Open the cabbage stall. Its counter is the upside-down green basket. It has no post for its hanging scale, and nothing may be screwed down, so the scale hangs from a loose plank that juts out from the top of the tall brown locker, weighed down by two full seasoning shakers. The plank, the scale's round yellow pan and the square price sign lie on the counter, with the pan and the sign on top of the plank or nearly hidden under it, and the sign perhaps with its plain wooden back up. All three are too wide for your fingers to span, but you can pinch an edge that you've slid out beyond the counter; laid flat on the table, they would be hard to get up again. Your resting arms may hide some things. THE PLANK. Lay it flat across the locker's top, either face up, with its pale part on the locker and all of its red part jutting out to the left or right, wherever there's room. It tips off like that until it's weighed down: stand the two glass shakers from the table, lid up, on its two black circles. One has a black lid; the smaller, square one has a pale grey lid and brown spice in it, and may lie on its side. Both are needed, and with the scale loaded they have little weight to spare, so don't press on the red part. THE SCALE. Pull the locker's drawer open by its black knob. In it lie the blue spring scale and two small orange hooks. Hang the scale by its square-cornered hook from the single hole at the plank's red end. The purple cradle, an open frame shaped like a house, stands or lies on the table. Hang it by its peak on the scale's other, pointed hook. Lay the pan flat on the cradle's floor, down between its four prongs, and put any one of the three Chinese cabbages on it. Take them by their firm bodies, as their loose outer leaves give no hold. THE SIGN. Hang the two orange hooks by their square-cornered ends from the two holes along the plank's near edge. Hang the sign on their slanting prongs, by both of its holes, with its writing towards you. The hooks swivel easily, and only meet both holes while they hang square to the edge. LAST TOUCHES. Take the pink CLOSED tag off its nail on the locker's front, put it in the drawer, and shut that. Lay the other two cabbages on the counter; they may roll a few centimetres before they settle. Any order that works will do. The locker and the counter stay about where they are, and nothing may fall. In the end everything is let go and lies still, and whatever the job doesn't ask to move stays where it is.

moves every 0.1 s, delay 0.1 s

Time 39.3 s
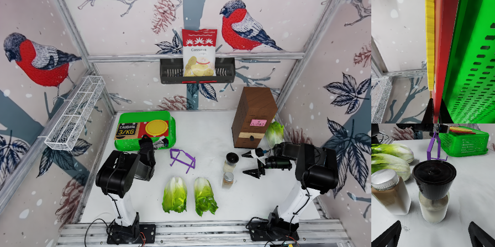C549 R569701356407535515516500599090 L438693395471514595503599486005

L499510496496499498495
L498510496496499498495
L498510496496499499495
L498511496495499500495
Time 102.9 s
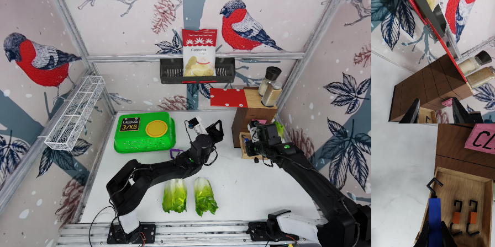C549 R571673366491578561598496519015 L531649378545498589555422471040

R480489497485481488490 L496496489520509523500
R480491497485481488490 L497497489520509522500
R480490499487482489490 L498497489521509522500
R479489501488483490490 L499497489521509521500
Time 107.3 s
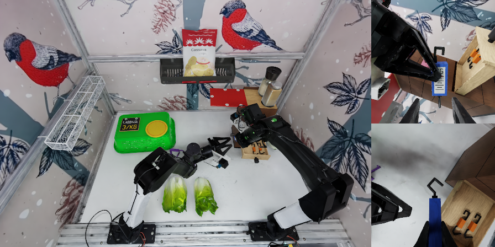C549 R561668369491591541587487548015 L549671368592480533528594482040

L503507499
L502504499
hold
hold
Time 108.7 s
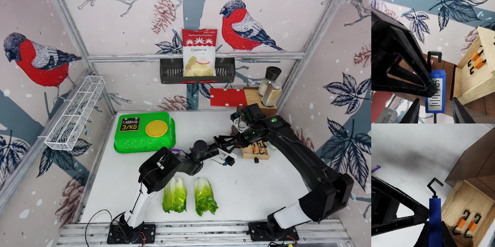C549 R561668369491591541587487548015 L557671371592482533526594480040

L507500504
L507500504500499500500
L507500504
L507500504
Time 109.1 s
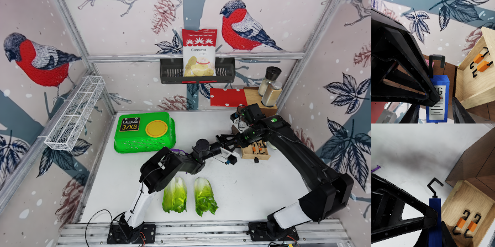C549 R561668369491591541587487548015 L559670372592481533526594480040

L504501503
L502501502
L501502501
hold
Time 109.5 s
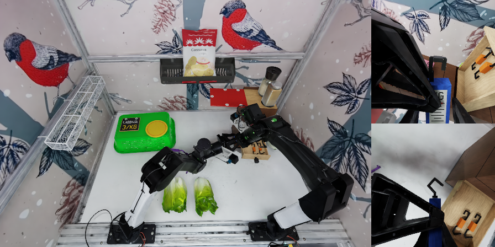C549 R561668369491591541587487548015 L560670372592481534526594479040

hold
hold
L500501501500499500460
L500500501500500500460
L501499499501501499475
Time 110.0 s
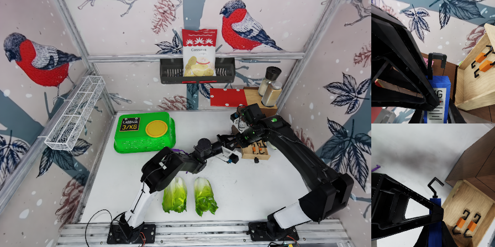C549 R561668369491591541587486548015 L560670373592482535527594479025

L501499498501501500475
L501499498501501500475
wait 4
R499500500500500500514
R499500500500500500513
R499500500500500500511
hold
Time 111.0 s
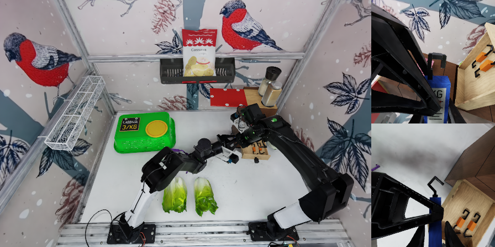C549 R561668369492591541587486548027 L560670373592482535527594480025

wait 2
R500498496499500500500
R501497492498500499500
R504487487
R506477482497500498500
R512470482499502499500 L497498503499498498490
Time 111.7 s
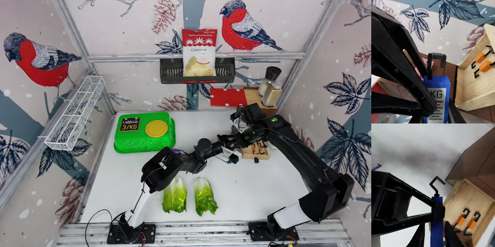C549 R561665368491591541586486549027 L561670372592482534526594480025

R517469483499504499500 L494497508497496497490
R532483484498509499500 L485497516492492494490
R544492487498513498500 L477496522487488491490
R541498489498512498500 L477497521488488492490
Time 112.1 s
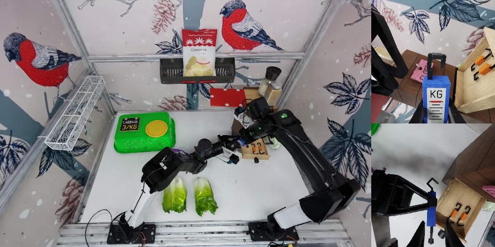C549 R566657367492589544589487543027 L560670373591481536529593477025

R526502489497507498500 L472498524485486490490
R513506488496503498500 L466495529483483488490
R508508489495502497500 L460489533481480486490
R507508489495502497500 L457484534480479484490
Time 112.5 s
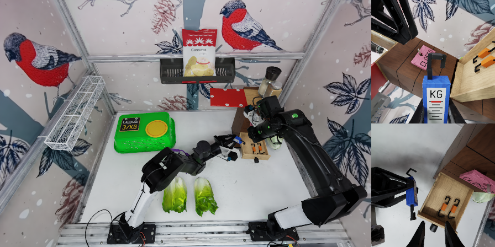C549 R571655367494589546592486538027 L556674377586483549537587466025

R508508489496502498500 L455474533481479482490
R508508490496502498500 L454467531482479481490
R507506491497501498500 L454468531483479480490
R505502494 L453473530483479480490
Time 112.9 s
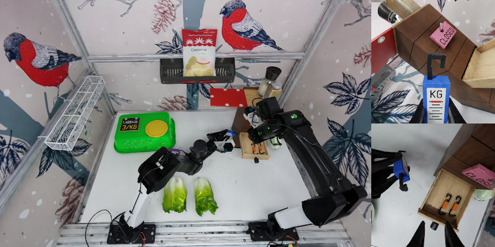C549 R572657365495590543592487538027 L547668385574481565554574460025

R503500496 L453480531483479479490
R502500498 L452485530483479479490
L452486530484479479490
L451484530485480478490
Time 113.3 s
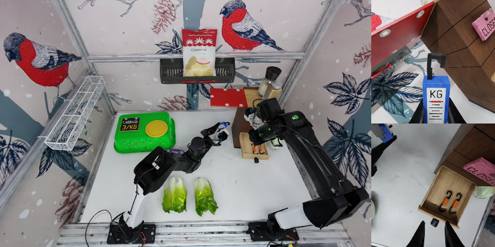C549 R572657364495590542592487538027 L538666392558481579572557461025

L452483530487480477490
L453481530489479476490
L455479530490479475490
L457476530491479475490
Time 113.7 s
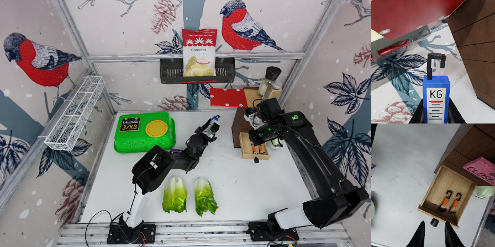C549 R572657364495590542592487538027 L529665400541483590587538468025

L457475530492479476490
L456476530492479477490
L459471529493480478490
L463468526494482479490
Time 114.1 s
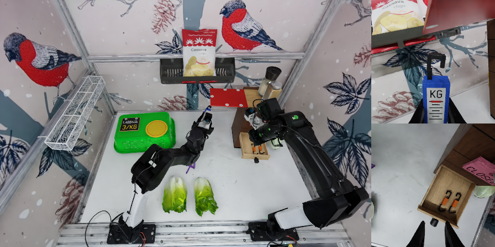C549 R572657364496590542592486538027 L520657409519483597597515483025

L470473519496485484490
L482477511497490488490
L491481507498493492490
L497480505499494493490
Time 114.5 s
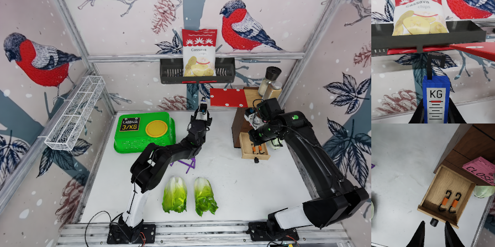C549 R572657364496590542592486538027 L517651413510483598599504491025

L495483504500495495490
L499492502500496497490
L501501501498497499490
L503502502498497499490
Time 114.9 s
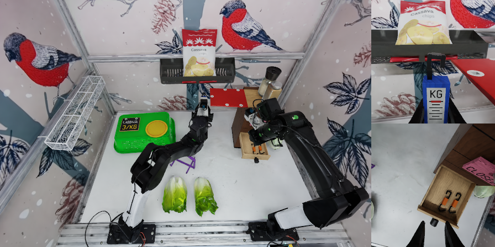C549 R572657364496590542592486538027 L518647413508482598600502492025

L503502503499497499490
L503504503499497499490
L503505503498497500490
L501504503498497500490
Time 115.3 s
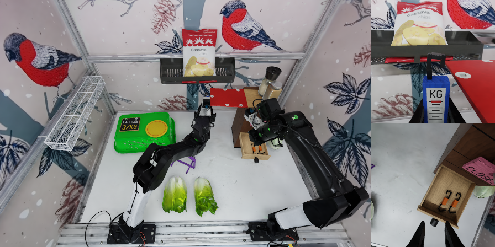C549 R572657364496590542592486538027 L522647413509482598600501491025

L498502503499497500490
L495502503499497500490
L494503504499497500490
L494503504499497499490
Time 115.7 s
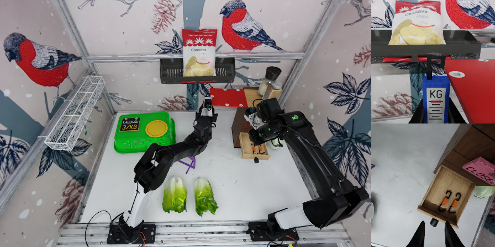C549 R572657364496590543592486538027 L523646413509482598600501491025

L494503504499497499490
L494503504499497500490
L495502503
L497501501
hold
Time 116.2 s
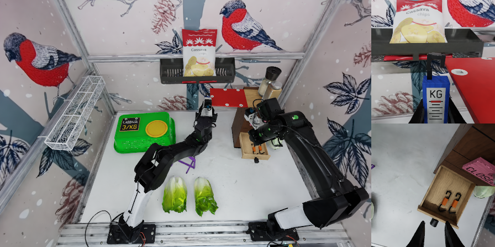C549 R572657364496590543592486538027 L522647413507483598600501493025

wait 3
L498501502
L496502504
L496502504
L496502504
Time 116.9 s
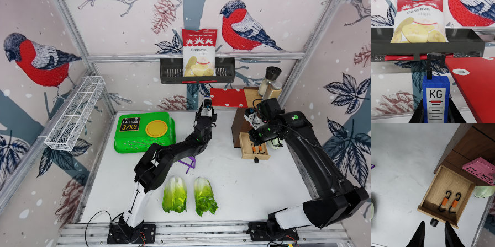C549 R572657364496590543592486538027 L522647414506483598600501494025

L501502502
L506502500
L507501500
L507501500
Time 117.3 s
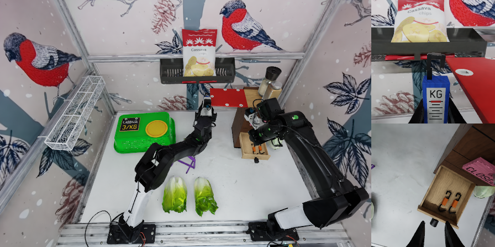C549 R572657364496590543592486538027 L522648414506483598600501494025

L507501499
L509501498
L510501497
L510502498
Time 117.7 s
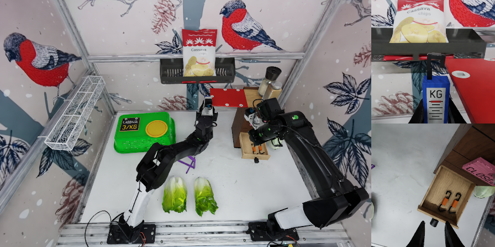C549 R572657364496590543592486538027 L523647415505482598600500495025

L509503498
L506503499
L504503499
L503502499
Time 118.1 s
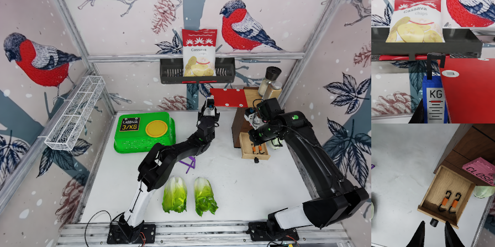C549 R572657364496590543592486538027 L525648414506483598600500494025

L502501499
L503501499
L503501499
L502501499
hold
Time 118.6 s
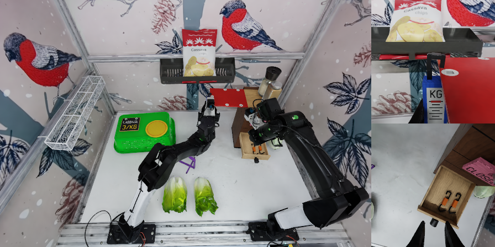C549 R572657364496590543592486538027 L525648414506483598600500494025

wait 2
L499500501
L498500502
L497500502
L498500502
L501499499
L503500497
L503500497
L503500497
L502500498
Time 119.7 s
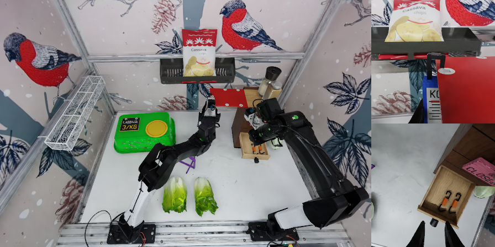C549 R572657364496590543592486538027 L526648414506483598600501494025

hold
hold
hold
hold
L499500499
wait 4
L499501499
L499503499501500499490
L500506499
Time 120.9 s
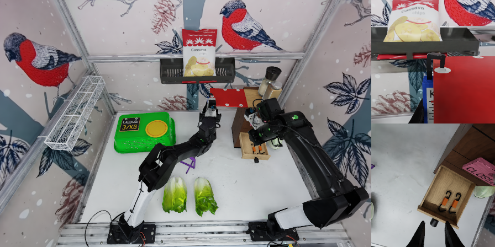C549 R572657364496590543592486538027 L527648413506482598600501494025

L500509500
L500510500
L501511500
L500510500
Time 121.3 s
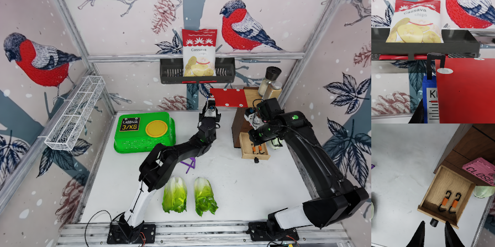C549 R572657364496590543592486538027 L526648413505481598600499494025

L501508500
L501508500
L501508500
L501507500
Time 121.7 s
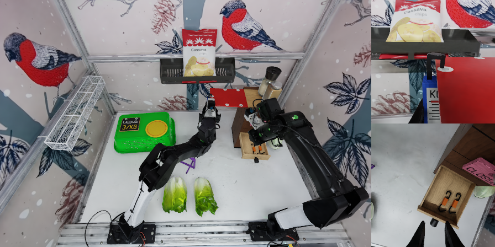C549 R572657364496590543592486538027 L526649413505481598600499494025

L501506500
L501505500
L501505501
L501504501
